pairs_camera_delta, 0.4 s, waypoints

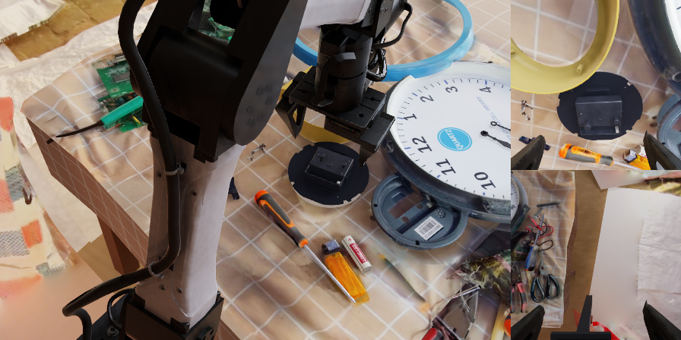R 473 129 375, 32 26 91, 76 50 -41, 92. L 97 -35 827, 0 61 79, 86 40 -31, 91. Camera 687, 0 -63 -78

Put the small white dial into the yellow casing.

R: position x=+0 y=+0 z=+0 | L: position x=-1 y=+3 z=-7 rotation rx=+0.9 ry=+0.4 rz=-0.9 grip=+1
